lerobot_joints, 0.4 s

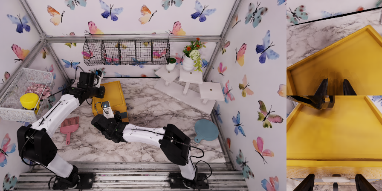R joints 69 113 86 -13 45 28, 308 124 191, 86 23 -46, 27 -96 2, 61. L joints -17 94 84 -34 0 0, 447 186 237, 69 -18 -70, -26 -97 -1, 21. Camera -117 -62 893, 62 0 -78, 0 -100 0
{"right_j1.pos": 69.0, "right_j2.pos": 112.9, "right_j3.pos": 86.3, "right_j4.pos": -13.5, "right_j5.pos": 45.2, "right_j6.pos": 28.3, "right_grip.pos": 70, "left_j1.pos": -16.5, "left_j2.pos": 94.3, "left_j3.pos": 83.8, "left_j4.pos": -34.1, "left_j5.pos": -0.5, "left_j6.pos": -0.3, "left_grip.pos": 24}

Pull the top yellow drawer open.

{"right_j1.pos": 68.8, "right_j2.pos": 112.9, "right_j3.pos": 86.1, "right_j4.pos": -12.3, "right_j5.pos": 45.2, "right_j6.pos": 27.9, "right_grip.pos": 50, "left_j1.pos": -16.1, "left_j2.pos": 95.4, "left_j3.pos": 82.0, "left_j4.pos": -36.7, "left_j5.pos": -0.1, "left_j6.pos": -0.1, "left_grip.pos": 23}
